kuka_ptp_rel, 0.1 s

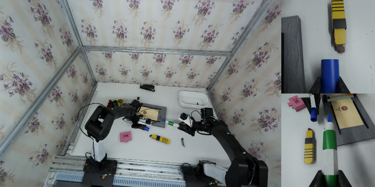R joints -1 71 45 -45 -45 -61, 244 -187 144, 25 70 -67, 94 -35 -1, 24. L joints -28 108 64 -37 39 76, 263 49 49, -18 -61 -77, -96 29 -1, 26. Camera -127 58 889, 65 4 -76, 7 -100 1

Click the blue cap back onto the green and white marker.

R: PTP_REL {A1 0.72, A2 -0.20, A3 -0.35, A4 0.73, A5 0.17, A6 0.88}
R: GRIP(13.5)
L: PTP_REL {A1 0.02, A2 -0.12, A3 0.41, A4 -0.43, A5 0.03, A6 -0.11}
L: GRIP(19.6)
